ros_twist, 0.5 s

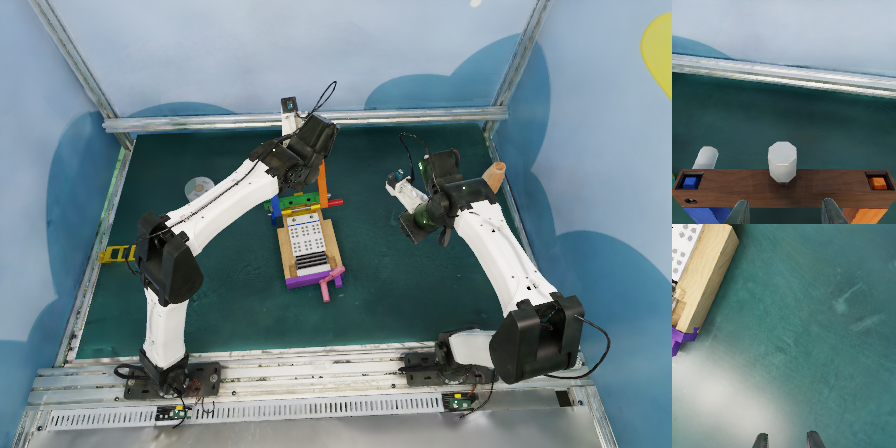R 271 -223 189, 35 24 -91, 57 -82 0, 18. L 450 28 276, 85 17 -50, 19 -98 -1, 36. Camera -196 -40 946, 54 -3 -84, -5 -100 0

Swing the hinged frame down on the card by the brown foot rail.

right_twist: {linear: {x: 0.000, y: 0.000, z: 0.000}, angular: {x: 0.00, y: 0.00, z: 0.00}}
right_gripper: {position: 0.018}
left_twist: {linear: {x: 0.035, y: 0.009, z: -0.014}, angular: {x: -0.01, y: 0.00, z: 0.00}}
left_gripper: {position: 0.035}
